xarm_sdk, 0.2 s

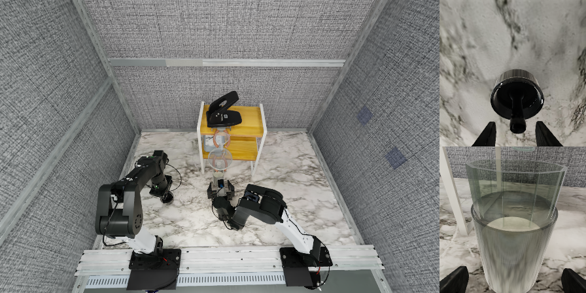R 336 42 28, 98 11 -15, 12 -99 4, 89. L 260 303 69, -2 0 -100, 97 -23 -2, 39. Camera -135 58 882, 65 -2 -76, -1 -100 1
right.set_servo_cartesian([336.3, 42.0, 28.1, 165.7, -81.0, 20.7])
right.set_gripper_position(815)
left.set_servo_cartesian([260.4, 302.8, 69.4, -179.1, 0.3, 77.0])
left.set_gripper_position(363)

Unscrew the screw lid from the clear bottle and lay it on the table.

right.set_servo_cartesian([298.5, 35.6, 50.2, 173.8, -82.4, 12.7])
right.set_gripper_position(823)
left.set_servo_cartesian([260.6, 308.6, 115.5, -180.2, -0.1, 72.5])
left.set_gripper_position(372)
